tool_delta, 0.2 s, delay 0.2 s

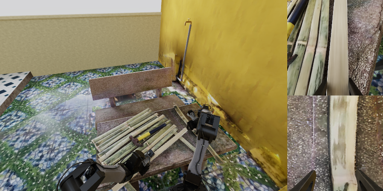R 394 862 745, -18 92 36, 94 5 35, 69. L 22 848 449, 51 64 58, 63 18 -76, 32. Camera 901, 0 59 81, 100 0 0

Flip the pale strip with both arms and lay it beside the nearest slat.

R514510512495505500501 L491495508507501506468
